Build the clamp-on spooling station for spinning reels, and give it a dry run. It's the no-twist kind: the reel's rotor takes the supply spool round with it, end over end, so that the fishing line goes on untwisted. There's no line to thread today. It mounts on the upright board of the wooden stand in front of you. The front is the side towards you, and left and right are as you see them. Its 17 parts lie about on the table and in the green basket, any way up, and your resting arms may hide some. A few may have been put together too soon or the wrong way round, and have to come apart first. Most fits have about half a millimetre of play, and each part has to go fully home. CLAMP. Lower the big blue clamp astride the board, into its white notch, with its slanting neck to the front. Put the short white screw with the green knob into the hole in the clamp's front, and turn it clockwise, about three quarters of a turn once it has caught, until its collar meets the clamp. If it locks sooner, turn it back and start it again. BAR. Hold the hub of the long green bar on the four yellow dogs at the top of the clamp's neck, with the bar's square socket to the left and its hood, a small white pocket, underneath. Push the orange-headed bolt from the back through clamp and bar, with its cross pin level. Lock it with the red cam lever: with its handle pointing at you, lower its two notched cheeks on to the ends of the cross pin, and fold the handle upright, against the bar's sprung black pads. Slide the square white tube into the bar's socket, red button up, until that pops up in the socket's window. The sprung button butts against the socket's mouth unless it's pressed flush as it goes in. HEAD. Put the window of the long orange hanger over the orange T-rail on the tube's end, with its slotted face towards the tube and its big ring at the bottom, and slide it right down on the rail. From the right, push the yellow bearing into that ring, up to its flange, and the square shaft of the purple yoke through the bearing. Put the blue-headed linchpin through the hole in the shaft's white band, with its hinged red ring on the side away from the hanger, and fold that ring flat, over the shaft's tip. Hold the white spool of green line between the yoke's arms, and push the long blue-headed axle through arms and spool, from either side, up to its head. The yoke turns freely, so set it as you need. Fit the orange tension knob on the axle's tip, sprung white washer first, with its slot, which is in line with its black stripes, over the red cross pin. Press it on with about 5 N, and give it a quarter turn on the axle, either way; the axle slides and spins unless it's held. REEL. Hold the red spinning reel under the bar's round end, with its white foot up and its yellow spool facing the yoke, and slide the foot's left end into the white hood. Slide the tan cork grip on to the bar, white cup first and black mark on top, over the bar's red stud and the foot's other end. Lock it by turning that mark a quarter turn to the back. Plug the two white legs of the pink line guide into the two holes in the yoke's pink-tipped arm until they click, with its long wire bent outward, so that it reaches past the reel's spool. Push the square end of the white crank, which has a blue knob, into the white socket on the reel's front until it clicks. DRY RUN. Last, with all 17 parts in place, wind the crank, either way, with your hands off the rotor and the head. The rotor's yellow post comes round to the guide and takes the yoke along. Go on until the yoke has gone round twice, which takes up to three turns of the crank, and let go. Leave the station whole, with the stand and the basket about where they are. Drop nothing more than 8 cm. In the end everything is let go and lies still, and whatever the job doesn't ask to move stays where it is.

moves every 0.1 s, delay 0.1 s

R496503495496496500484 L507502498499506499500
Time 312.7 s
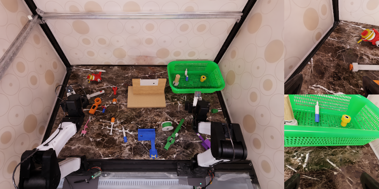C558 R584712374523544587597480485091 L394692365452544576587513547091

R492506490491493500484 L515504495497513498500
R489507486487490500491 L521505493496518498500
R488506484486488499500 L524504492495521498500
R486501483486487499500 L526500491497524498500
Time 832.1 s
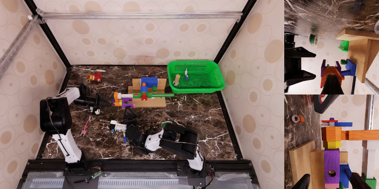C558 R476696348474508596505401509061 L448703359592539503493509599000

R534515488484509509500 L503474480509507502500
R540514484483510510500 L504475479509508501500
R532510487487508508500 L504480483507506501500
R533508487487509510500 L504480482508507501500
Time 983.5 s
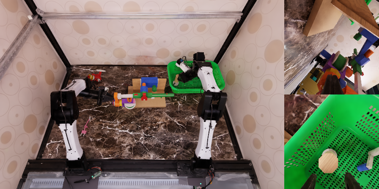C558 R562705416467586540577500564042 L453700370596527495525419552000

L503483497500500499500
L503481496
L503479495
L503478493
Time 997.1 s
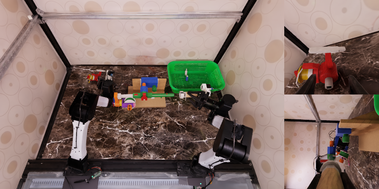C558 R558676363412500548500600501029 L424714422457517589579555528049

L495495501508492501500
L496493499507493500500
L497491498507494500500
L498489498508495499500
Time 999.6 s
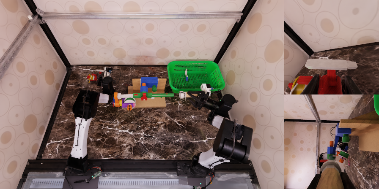C558 R558676363412500548500600501029 L418714430450511586576553538038

L495502508500500501500
L496502507
L495503503
L495503501
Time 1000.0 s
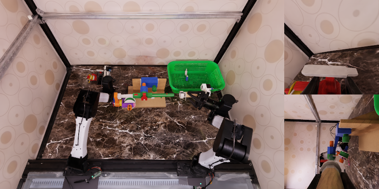C558 R558676363412500548500600501029 L418714432450510586576553538038

L495502501
L495502501
L495501501
L496501501
L498502501
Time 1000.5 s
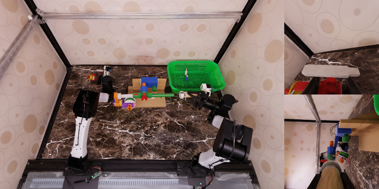C558 R558676363412500548500600501029 L417714432449510586575553538038

hold
hold
hold
hold
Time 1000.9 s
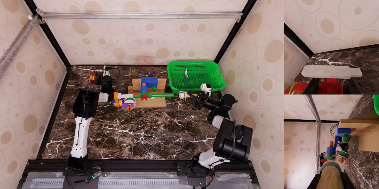C558 R558676363412500548500600501029 L417714433450510586575554538038

L500500500499500500462
L500500500499500500462
L500500499500500500486
L500500499500500500487
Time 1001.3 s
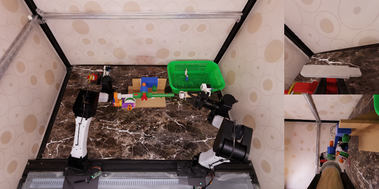C558 R558676363412500548500600501029 L417714433450511586575554537015

L500500499500500499487
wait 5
L504496494498500500490
L509493489497500500490
L515485488498504498490
L520478490500507495490
L513467482501512491490
L503456473503516488490
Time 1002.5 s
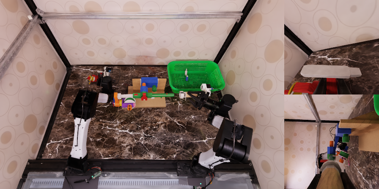C558 R558676363412500548500600501029 L419714429453516587578554532015

L498454465504517487490
L495454465506516486490
L497460466506516486490
L499470465504515487490
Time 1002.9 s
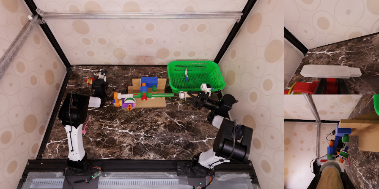C558 R558676363412500548500600501029 L417708416469524592587545518015

L499476464502515487490
L496478463500514487490
L497475462501513486490
L500472462502512485490
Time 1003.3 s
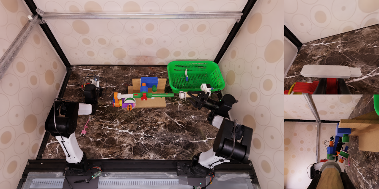C558 R558676363412500548500600501029 L414706402484533593594534505015

L504472464502511486490
L509475464502510485490
L512478462501509485490
L514482461500508485490
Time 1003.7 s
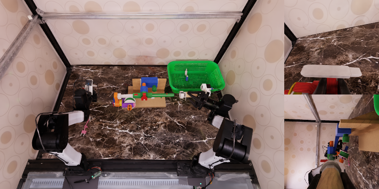C558 R558676363412500548500600501029 L414701387498537593598517495015

L519485462499507486490
L522488463498507486490
L525491462497506486490
L519492474499505490490
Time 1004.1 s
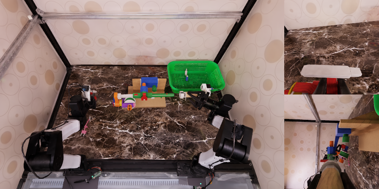C558 R558676363412500548500600501029 L418700376507541591599505490015

L521493474498504489490
L522495472497503489490
L525495466497503488490
L526490465498502487490
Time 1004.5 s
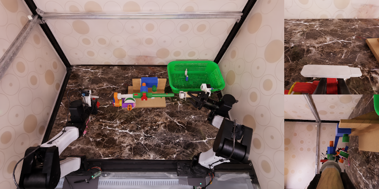C558 R558676363412500548500600501029 L425700364516545588599491486015

L526488465498500486490
L521489472498499488490
L521488474499497489490
L521487474500496488490
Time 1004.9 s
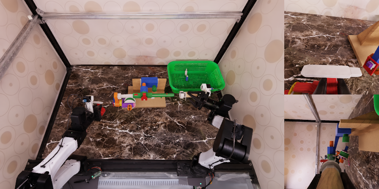C558 R558676363412500548500600501029 L433697355525544586596479483015

L520488477501497490490
L521482481503497490490
L522480486504496491490
L526477486505497491490
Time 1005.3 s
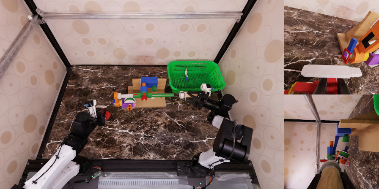C558 R558676363412500548500600501029 L442694347531542585593469482015

L526474491506497492490
L524472495507497493490
L525468499508497494490
L527463501509497493490
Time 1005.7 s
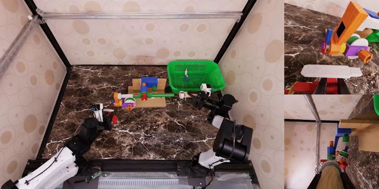C558 R558676363412500548500600501029 L453692341537541583591464477015

L529465502510497494490
L531467503510497495490
L532468504511497495490
L533466505512497495490
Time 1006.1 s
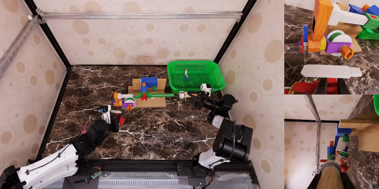C558 R558676363412500548500600501029 L466691338540542582590466473015

L536470505512497497490
L539473505513497498490
L541477504512497499490
L527477505511496497490
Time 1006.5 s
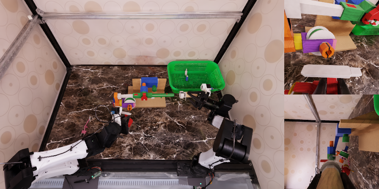C558 R558676363412500548500600501029 L477692336541541582591472469015

L528477506512494498490
L532479506513494499490
L538483504514494502490
L540485505514494503490
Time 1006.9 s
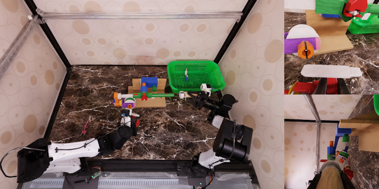C558 R558676363412500548500600501029 L487694335538540584592480467015

L539483509515491502490
L539483511515490502490
L537484518515488502490
L533484525515486502490
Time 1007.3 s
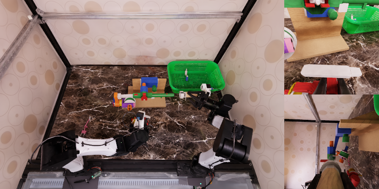C558 R558676363412500548500600501029 L501697336532535588595490469015

L527484528514486501490
L521480532513484500490
L515477537513483499490
L512474539512483498490
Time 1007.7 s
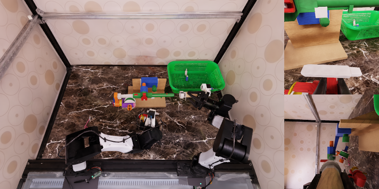C558 R558676363412500548500600501029 L512697343522528593597497478015

L510476536511484498490
L508478529510486499490
L508479525510487500490
L503483517508490500490
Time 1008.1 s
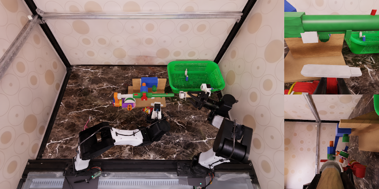C558 R558676363412500548500600501029 L518693355510520598600497491015

L502484515507490500490
L502485515506491499490
L504485516506491499490
L501487512505493499490
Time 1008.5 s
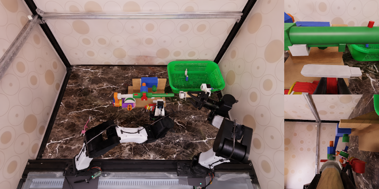C558 R558676363412500548500600501029 L520692358505516599600497496015

L500489509504494500490
L501490508504495500490
L504490509504495500490
L504491510504495500490
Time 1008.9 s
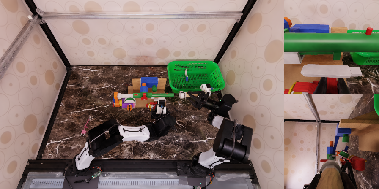C558 R558676363412500548500600501029 L521691360502515599600497498015

L503491510504495500490
L502491509503495500490
L500490506503496500490
L498490504503496500490
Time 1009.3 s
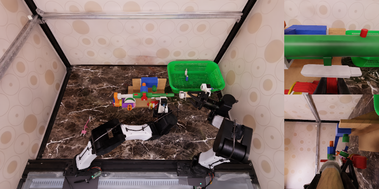C558 R558676363412500548500600501029 L523691362501514599600498499015

L497492503502496500490
L497492503502496500490
L497492503502496500490
L497494502502497500490
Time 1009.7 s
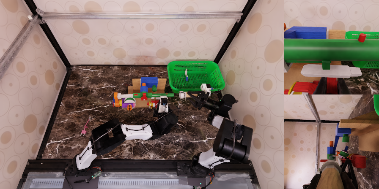C558 R558676363412500548500600501029 L523690363499513599600497501015

L497497502
hold
hold
hold
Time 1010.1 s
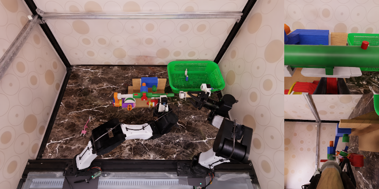C558 R558676363412500548500600501029 L522689363497512599600498503015

hold
hold
hold
hold
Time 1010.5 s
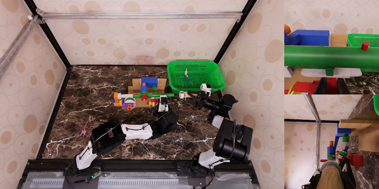C558 R558676363412500548500600501029 L522689363497511599600498503015

hold
L500499499
L500496498499500499490
L499496499
L499496499
L500495499
L500495499
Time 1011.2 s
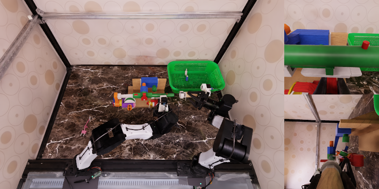C558 R558676363412500548500600501029 L522689363497512599600499503015

L500494499
L500495499
L500494499
L500494499
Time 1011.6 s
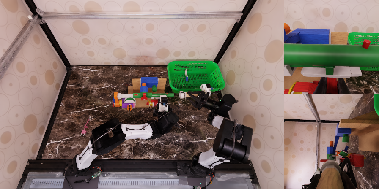C558 R558676363412500548500600501029 L522690363497512599600499503015

L500493499
L500493499
L500493499
L500494499
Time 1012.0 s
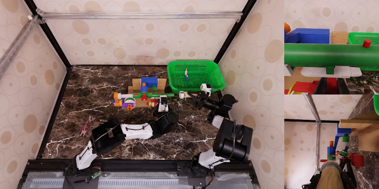C558 R558676363412500548500600501029 L522689363497513599600498503015

L500496499
hold
hold
hold
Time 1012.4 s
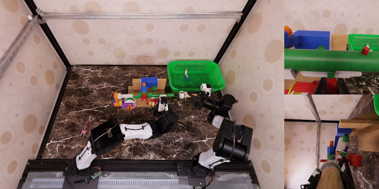C558 R558676363412500548500600501029 L522688363497512599600497503015

hold
L500499500501499501490
L500497500
L500495500
L500494500
L500495500
L499496500
L498497500
L498497500
L498497500
L499497500
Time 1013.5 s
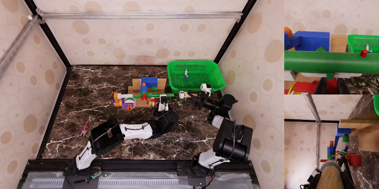C558 R558676363412500548500600501029 L522687363497512599600497504015

L499497500
L499497500
L499497501
L500498501
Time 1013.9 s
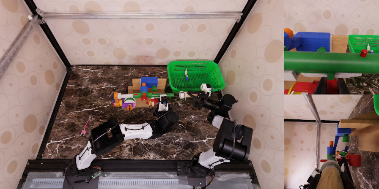C558 R558676363412500548500600501029 L522687363496511599600498504015

hold
L501498500
hold
hold
hold
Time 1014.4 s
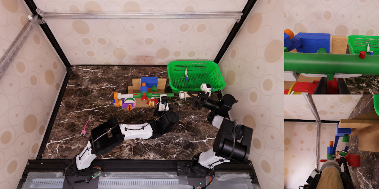C558 R558676363412500548500600501029 L522686363496511599600498505015

hold
L499503500499501499490
L498506501498502499490
L497508501497503498490
L496510501497503499490
L494512501497502501490
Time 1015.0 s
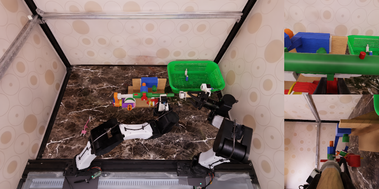C558 R558676363412500548500600501029 L522686363497512599600497504015

L493511502
L492510502498500501490
L489510503
L487510503
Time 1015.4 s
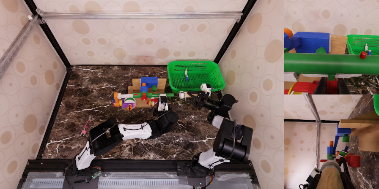C558 R558676363412500548500600501029 L522686363498513599600496502015

L487509503
L487510503499499501490
L487510503
L485510503499498501490
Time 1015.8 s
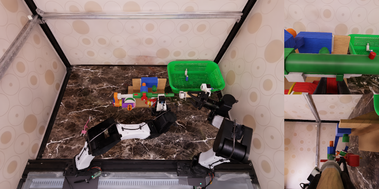C558 R558676363412500548500600501029 L520686363498513599600497502015

L487510503
L488510503500498502490
L488510503500497502490
L488510503500497502490
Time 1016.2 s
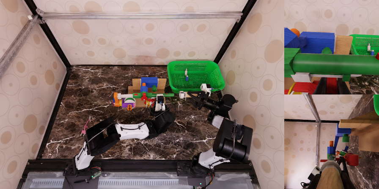C558 R558676363412500548500600501029 L518686363498513599600496503015

L488510504500496502490
L487509504500496502490
L489507503500496502490
L491505503500496502490
L492503503500496502490
L492503503500496502490
L492503503500496502490
L492503503500496501490
